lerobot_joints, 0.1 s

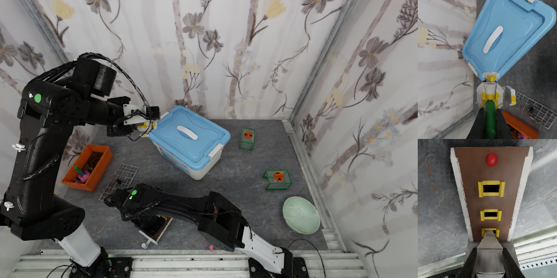R joints 72 136 119 -71 -10 102, 115 149 54, -16 8 -98, -50 -87 1, 27. L joints -24 103 145 -93 2 68, 343 152 400, 56 -27 -78, -82 -5 -57, 14. Camera -57 -60 803, 63 -1 -77, 0 -100 1
{"right_j1.pos": 71.9, "right_j2.pos": 136.2, "right_j3.pos": 118.7, "right_j4.pos": -71.0, "right_j5.pos": -10.3, "right_j6.pos": 102.4, "right_grip.pos": 30, "left_j1.pos": -24.0, "left_j2.pos": 103.4, "left_j3.pos": 144.9, "left_j4.pos": -93.1, "left_j5.pos": 2.0, "left_j6.pos": 68.2, "left_grip.pos": 15}

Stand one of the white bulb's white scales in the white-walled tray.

{"right_j1.pos": 70.2, "right_j2.pos": 133.6, "right_j3.pos": 116.4, "right_j4.pos": -69.4, "right_j5.pos": -14.6, "right_j6.pos": 100.2, "right_grip.pos": 26, "left_j1.pos": -24.0, "left_j2.pos": 103.4, "left_j3.pos": 144.9, "left_j4.pos": -93.1, "left_j5.pos": 2.0, "left_j6.pos": 68.2, "left_grip.pos": 0}
